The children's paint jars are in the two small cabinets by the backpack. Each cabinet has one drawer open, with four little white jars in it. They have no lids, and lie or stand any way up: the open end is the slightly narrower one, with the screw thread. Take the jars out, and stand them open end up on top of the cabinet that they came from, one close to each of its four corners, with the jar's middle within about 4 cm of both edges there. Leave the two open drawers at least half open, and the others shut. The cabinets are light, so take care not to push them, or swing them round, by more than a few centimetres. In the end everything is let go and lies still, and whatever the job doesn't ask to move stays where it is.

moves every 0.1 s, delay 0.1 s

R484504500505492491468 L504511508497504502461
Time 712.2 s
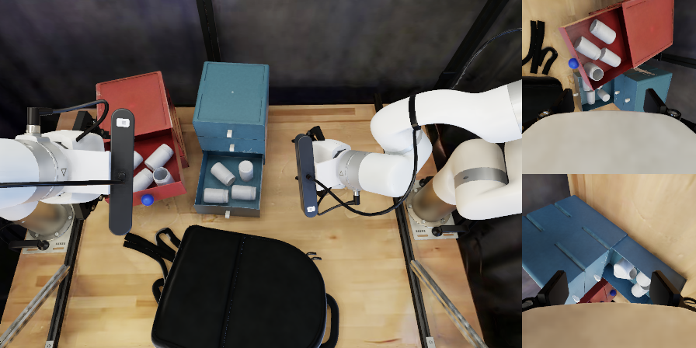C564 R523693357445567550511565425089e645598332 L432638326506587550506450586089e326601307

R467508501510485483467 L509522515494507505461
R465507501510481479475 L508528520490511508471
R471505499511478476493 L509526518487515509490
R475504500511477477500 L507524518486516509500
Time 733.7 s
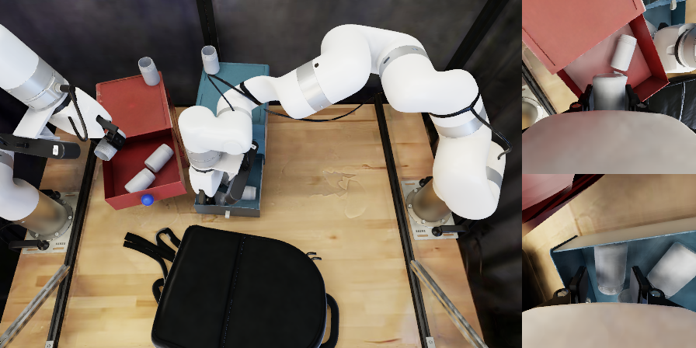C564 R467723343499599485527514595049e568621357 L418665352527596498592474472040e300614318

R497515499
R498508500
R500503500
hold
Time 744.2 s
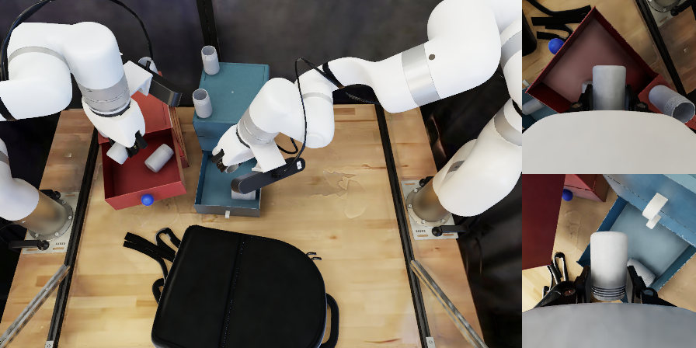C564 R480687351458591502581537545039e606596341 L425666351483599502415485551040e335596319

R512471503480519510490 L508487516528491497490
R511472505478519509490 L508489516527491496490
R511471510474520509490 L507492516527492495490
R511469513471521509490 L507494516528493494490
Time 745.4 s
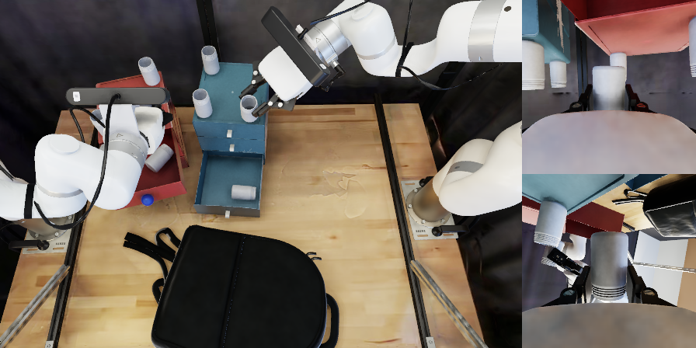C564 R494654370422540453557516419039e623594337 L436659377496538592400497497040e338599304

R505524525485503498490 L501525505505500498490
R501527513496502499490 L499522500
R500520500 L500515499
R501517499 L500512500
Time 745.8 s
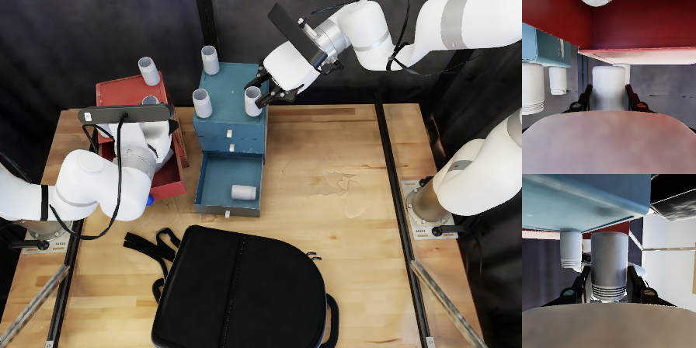C564 R495663379420532450553500415039e616594344 L437668378497531595400501497040e344598305

R500508500 L500506501
R500503499 L499502500
hold
hold
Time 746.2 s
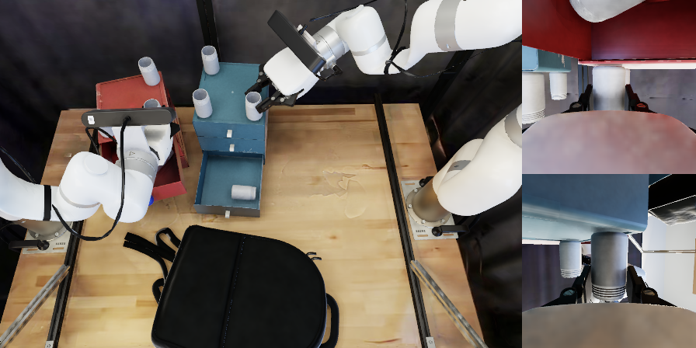C564 R495666379420533450553500415039e615594345 L437670378497531595400500496040e346597306

R500500500500500500516 L500500500500500501517
R500500500500500500516 L500500500500500501517
R500500500500500500514 L500501500500500500516
L500500500500500500505
hold
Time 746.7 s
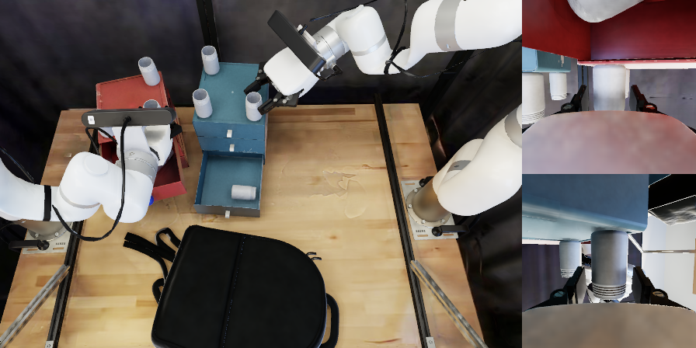C564 R495666379420533450553500415053e615594345 L437670378497531595400500497055e346597306

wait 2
R511493507 L500497490
R521485514 L501494480
R535475519507500502500 L504491472497498492500
R544471516514497503500 L504492471494495485500
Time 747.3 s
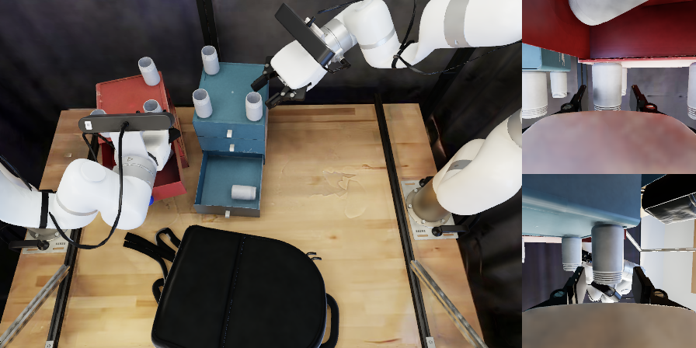C564 R502662382421534449554501416053e619594342 L436670373495533594400501495056e344598305

R540472500525493506500 L504493477491492478500
R532479485535489508500 L502497484487489473500
R519488468539484508500 L500498489487485472500
R509496464539483507500 L500499491487484473500
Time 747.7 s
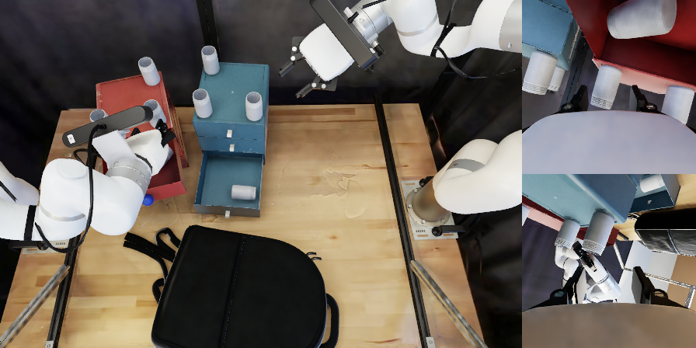C564 R517653381423548457563539432053e633595331 L436669364496549587408532477056e339599302

R500505462538480505500 L501500492487483474500
R495509464538478504500 L500500494487481475500
R490513466537475502500 L500501495486480477500
R488515468536474501500 L499501496486479478500
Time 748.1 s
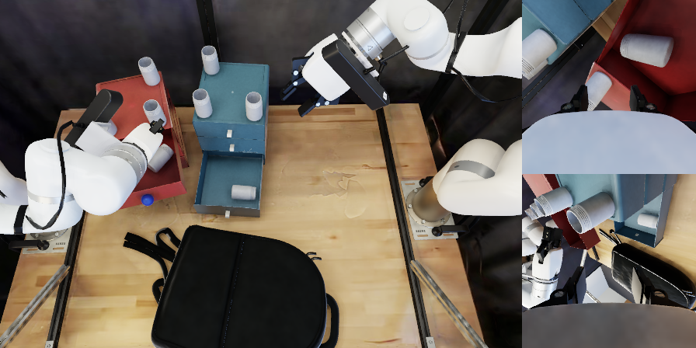C564 R516656366433567469572570495053e643599323 L436670360496570571440555442056e335601300

R484519471534473499500 L500502496487477479500
R483522473533471498500 L500503496487476480500
R480526476531470497500 L499504497487475482500
R479528478530469496500 L498504498486474483500
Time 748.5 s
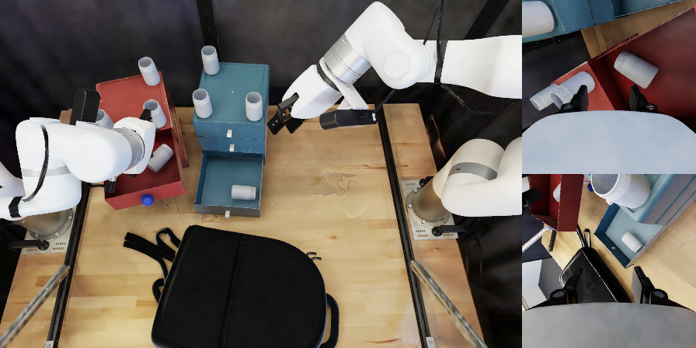C564 R510663358443580480564558550053e641598324 L436672357496583556478554419056e335602299

R476533479528469494500 L499505498486473485500
R475536481526469493500 L499505499486472486500
R474543484522470492500 L499507499486471488500
R473548487519472492500 L498507500486471490500
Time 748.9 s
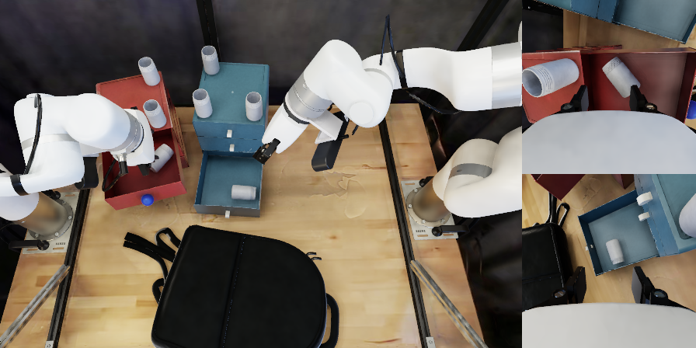C564 R500677351457590493533523592053e628595331 L436675356497594535525535410056e336602298

R474554490512480493500 L499509500486471492500
R476557491507487495500 L499510501486470493500
R483562494503493497500 L498515501486470495500
R488564494 L498519500486470497500
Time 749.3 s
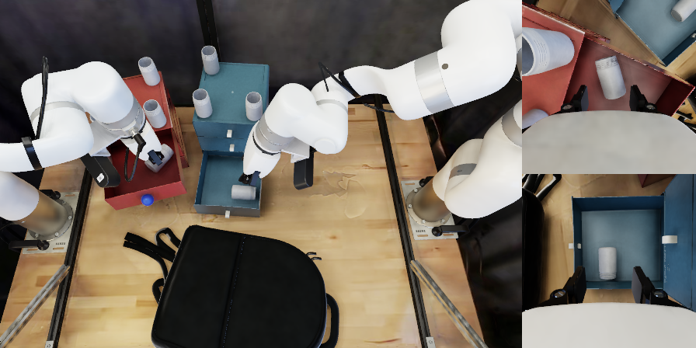C564 R489698348464593500509504600053e608595339 L435679355498599513566511425056e341600300

R497541497 L498513501492483499500
R502515499 L498504502498497500500
hold
hold
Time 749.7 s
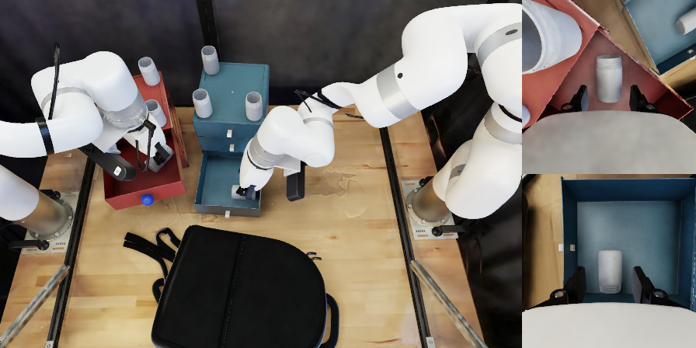C564 R487711347466594499507504600053e598598344 L435683355498600503579503439056e344599302

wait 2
R499518499 L500511500500499500500
R498537499 L499523501499498500500
R503542498 L496526500
R503533499 L497521500
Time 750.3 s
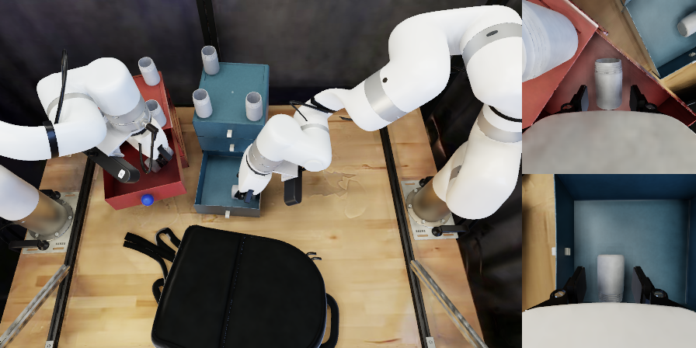C564 R486719346465594499507504600053e593600346 L435688355499600502580502440056e344599302

R501522500 L498516499
R502518500 L498514499
R501510500 L499508500
R501504500 L499503500
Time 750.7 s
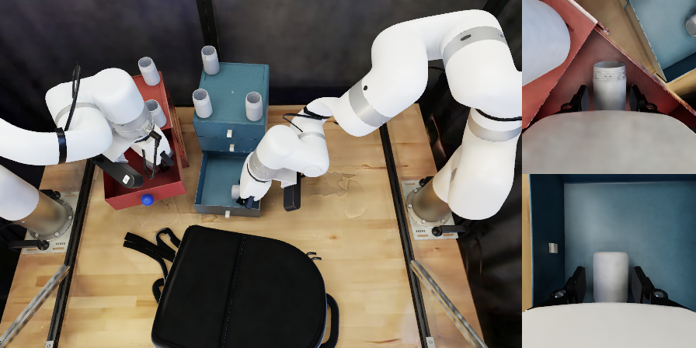C564 R486728346466594499507504600053e587603348 L434694355498600502580502441056e346598303

hold
hold
R500501500500500500460 L500500500500500500460
R500501500500500500460 L500500500500500500460
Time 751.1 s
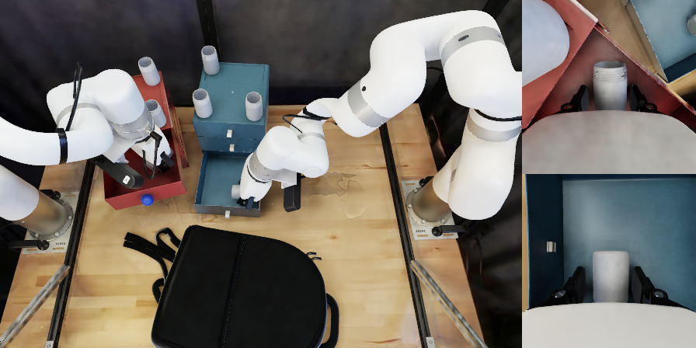C564 R487728346466594499507504600049e587603348 L434694355498600502580503441051e346598304

R500500500500500500460 L500500500500500500460
R501501500500500500461 L500500500500500500461
R501501500500500500461 L500500500500500500461
R501501500500500500461 L500500500500500500461
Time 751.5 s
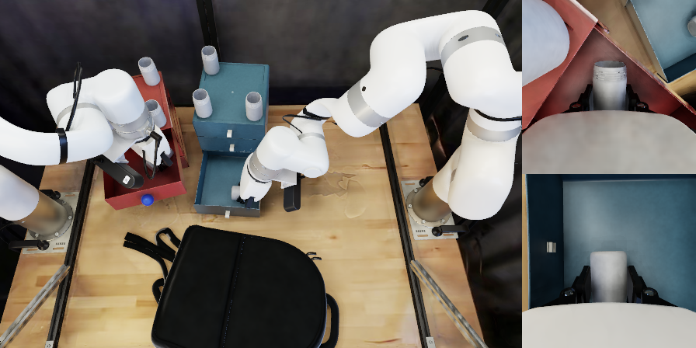C564 R486728346466594499507504600040e587603348 L434694355498600502580503441040e346598303

R497486500 L499489498
R493472500 L497478495
R485451499499501502490 L499464494
R484442498 L498457492
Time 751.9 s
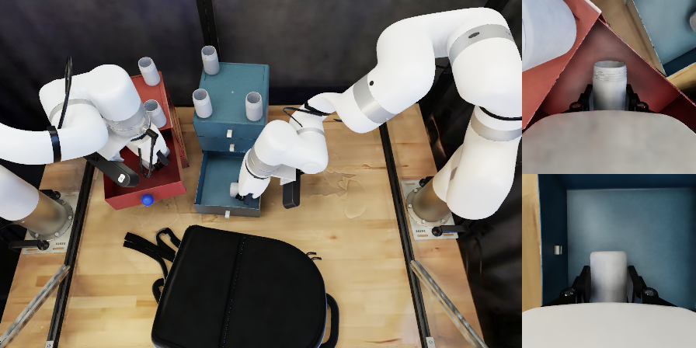C564 R486722347467594498508505600040e591601347 L433689354497600501581503441040e344599301

R482434499497507504490 L497451497500503495490
R483433500494513506490 L495449502500505492490
R486434504490518507490 L490455513499508486490
R489436507487523508490 L488461521498513480490
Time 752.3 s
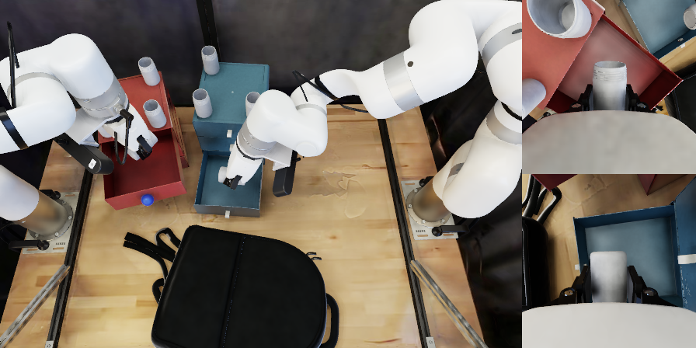C564 R480697347462593496522513597040e601597343 L430670353505600500576496435040e337603295

R493440512484527509490 L483472527497513478490
R497443515482529509490 L483478528498514476490
R502450521479531508490 L482485527500514476490
R503454523476532509490 L482489527501513475490
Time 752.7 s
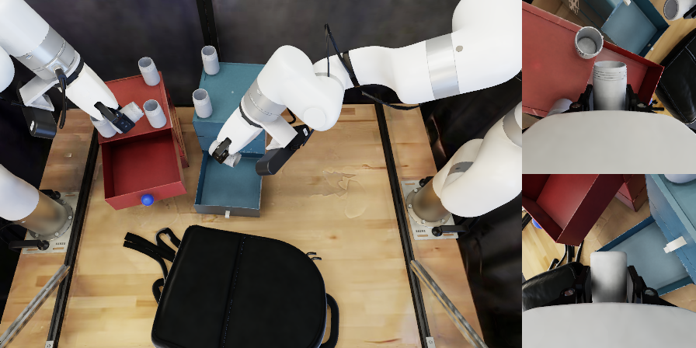C564 R478673351449585490556541572040e612595338 L425658363537593494553474419040e325608293

R507461529474532508490 L482493527501513475490
R509466531472530507490 L482495527502513475490
R511472535470529506490 L483497526504512474490
R512476538469529505490 L483499526505511473490
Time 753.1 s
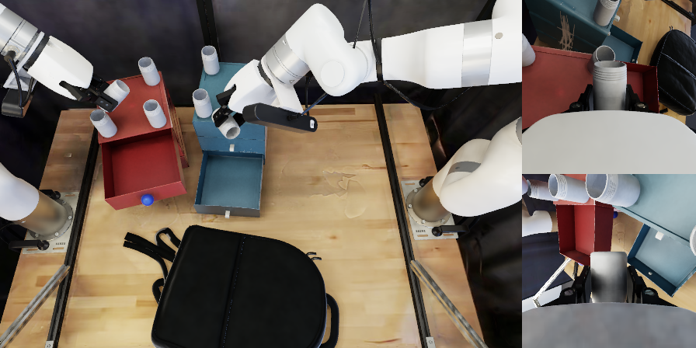C564 R481656364432572483571570509040e620594334 L418654376569571486517465408040e315612295

R514482541468527504490 L482503526505509473490
R515486542467525504490 L482505527505508473490
R516491546465524503490 L482508526506507474490
R516494548465523503490 L482509526507505475490
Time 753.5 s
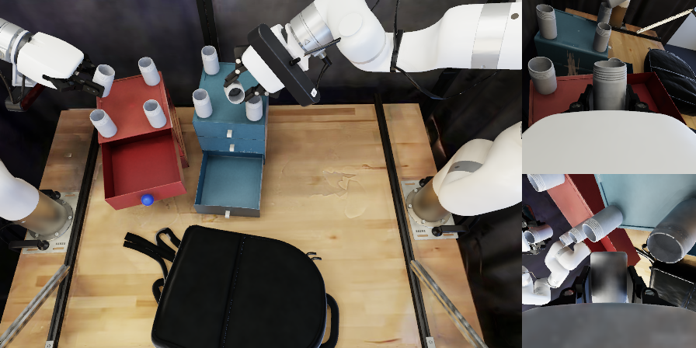C564 R487649379421557478559562448040e623594335 L411655387589541480490476404040e307613304

R516501552465521502490 L482512525506504477490
R517506552464518501490 L482514525506503478490
R518515555466516501490 L482516525505501480490
R518521556469514501490 L483518524504500483490
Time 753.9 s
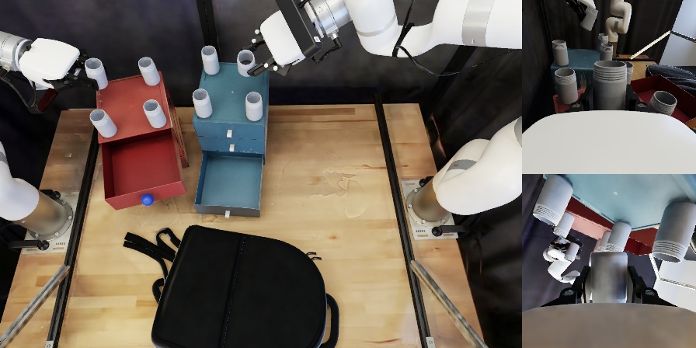C564 R492650397414543474541530414040e620594340 L405659395596516478479491403040e301614317

R514532545476510499490 L486522519503500488490
R511538536484506499490 L488524515502499491490
R505536518491503500490 L493521509500499495490
R503532509497502499490 L497518504
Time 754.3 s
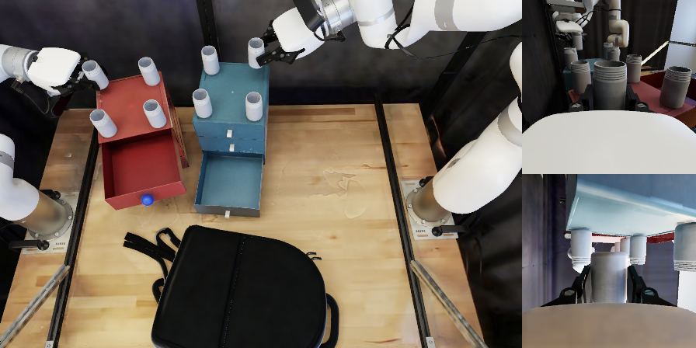C564 R497662412410534472530501405040e612595350 L400668401598501478478500402040e296618330

R501523500 L500514501
R500517500 L500511501
R500509500 L500506500
R500504500 L499502500
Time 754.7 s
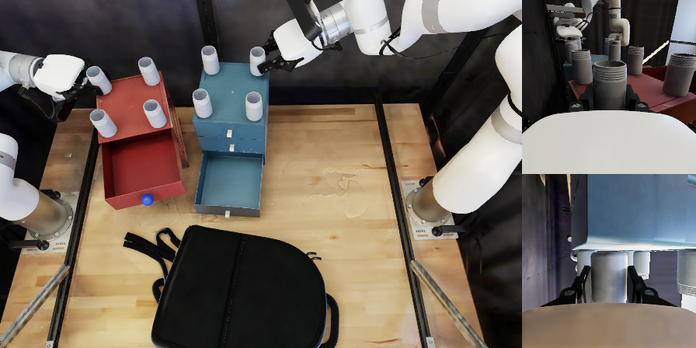C564 R498670414410534473529500404040e609597353 L400673402598500478478500402040e295619334

R500500500
hold
R500500500500500500517 L500500501500500500517
R500500500500500500517 L500500501500500500517
R500500500500500500515 L500500500500500500515
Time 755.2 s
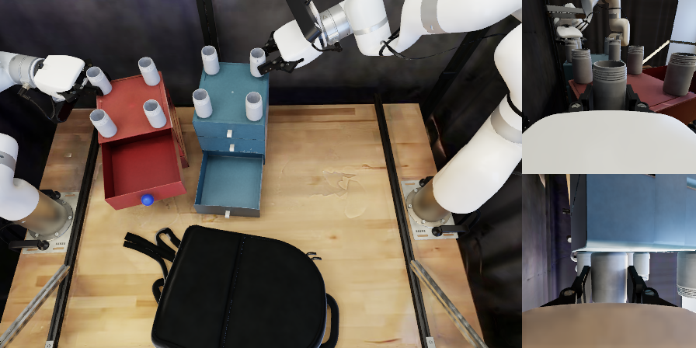C564 R498670414410535473529500404051e608597353 L400673402598500478478500402052e294619334

R500500500500500500505 L500500500500500500505
hold
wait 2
R510492503 L490495502
R519483505 L481489504
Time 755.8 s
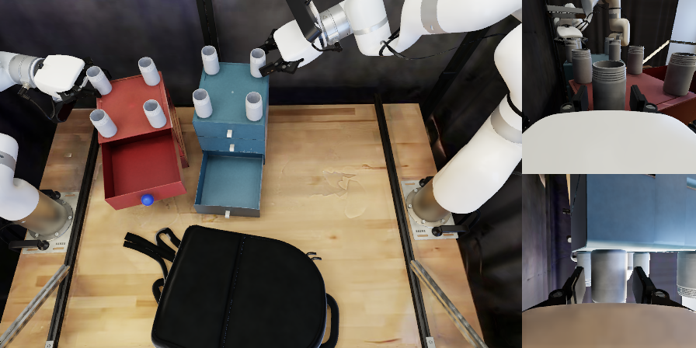C564 R498670413410535472529499404055e609596353 L399673402597500478478499403056e295619333

R527473510 L472483509
R531468509 L468480509
R520479507 L479487507
R507493504 L493496504
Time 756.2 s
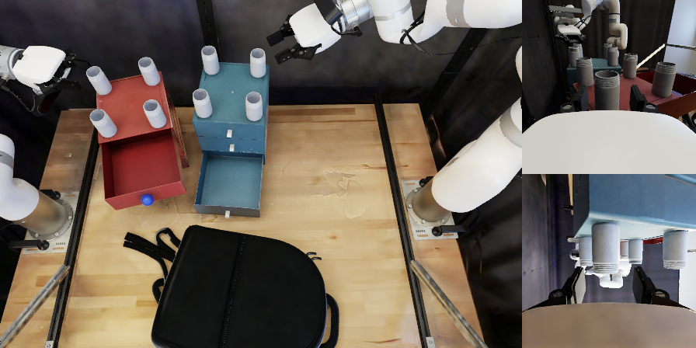C564 R508660416410535472529500404055e615595349 L389667404598499478478499402056e295618329

hold
hold
hold
hold
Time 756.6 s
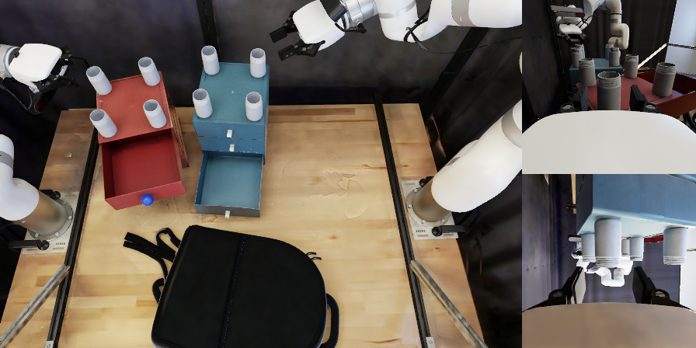C564 R509659417410534473529500404055e616595348 L388666404598500478478500402056e295618328

hold
hold
hold
hold
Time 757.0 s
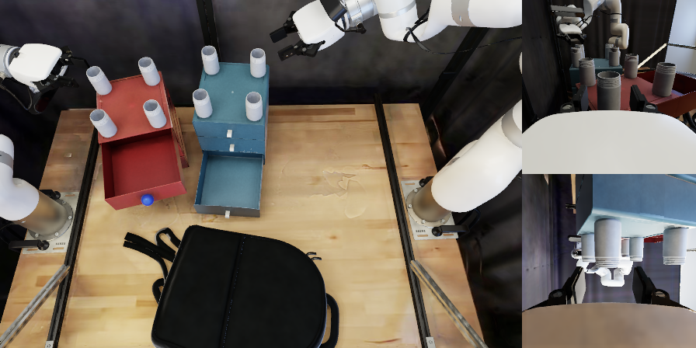C564 R509659417410534473529500404055e616595348 L388666404598500478478500402056e295618328

hold
hold
hold
hold
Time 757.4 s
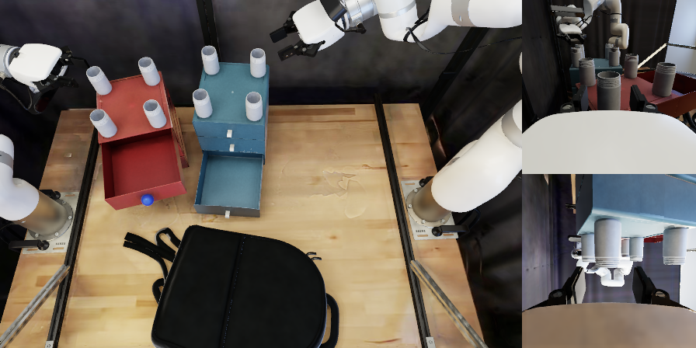C564 R509659417410534473529500404055e616595348 L388666404598500478478500402056e295618328

done
